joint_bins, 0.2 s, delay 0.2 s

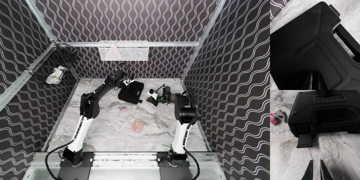R joints -2 121 69 -9 -55 -53, 440 -180 42, 30 81 -50, 92 -38 -5, 12. L joints -25 147 136 -47 16 26, 542 0 80, 35 -46 -82, -82 -57 -3, 12. Camera -56 -62 799, 63 0 -78, 0 -100 0

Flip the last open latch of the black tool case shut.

135 134 115 150 133 136 33 128 128 128 128 128 128 34
